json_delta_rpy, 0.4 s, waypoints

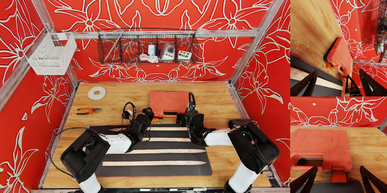R 413 -175 78, 88 -5 -47, -5 -100 2, 96. L 380 68 113, 88 -24 -41, 30 -40 87, 96. Camera -124 69 875, 65 0 -76, -1 -100 -1

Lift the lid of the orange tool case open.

{"right": {"position": {"x": 7.7, "y": 0.5, "z": 4.5}, "rotation": {"roll": 0.8, "pitch": -1.1, "yaw": -0.4}}, "left": {"position": {"x": 4.8, "y": -3.0, "z": 5.2}, "rotation": {"roll": -1.6, "pitch": -1.2, "yaw": 1.4}}}
